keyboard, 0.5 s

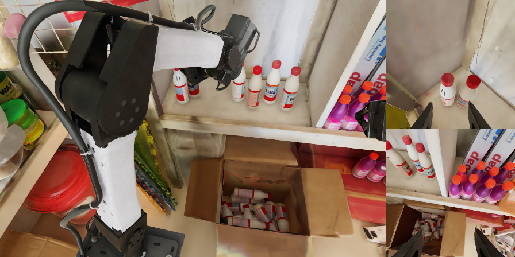R 323 359 304, 3 66 75, 100 1 -5, 60. L -50 380 555, -54 42 73, 80 -2 60, 41. Camera 1043, -7 76 64, 100 10 0

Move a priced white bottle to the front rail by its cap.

R> x1 L> a28 f24 w36 x3
